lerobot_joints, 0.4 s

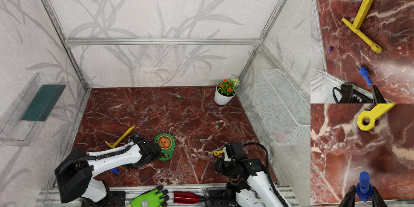R joints 9 37 24 -61 -6 32, 124 -263 46, 25 16 -95, -32 -92 -24, 23. L joints -58 84 53 -80 -30 -57, 155 217 103, 27 53 -81, -3 -83 -56, 29. Camera -124 66 885, 63 -1 -78, -1 -100 1
{"right_j1.pos": 9.2, "right_j2.pos": 37.3, "right_j3.pos": 24.1, "right_j4.pos": -60.7, "right_j5.pos": -6.4, "right_j6.pos": 31.8, "right_grip.pos": 25, "left_j1.pos": -58.0, "left_j2.pos": 84.1, "left_j3.pos": 53.2, "left_j4.pos": -80.4, "left_j5.pos": -30.5, "left_j6.pos": -57.1, "left_grip.pos": 31}

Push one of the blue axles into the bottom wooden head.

{"right_j1.pos": 10.1, "right_j2.pos": 37.7, "right_j3.pos": 19.0, "right_j4.pos": -55.8, "right_j5.pos": -6.6, "right_j6.pos": 31.2, "right_grip.pos": 0, "left_j1.pos": -64.5, "left_j2.pos": 104.6, "left_j3.pos": 55.9, "left_j4.pos": -86.4, "left_j5.pos": -26.5, "left_j6.pos": -81.9, "left_grip.pos": 31}
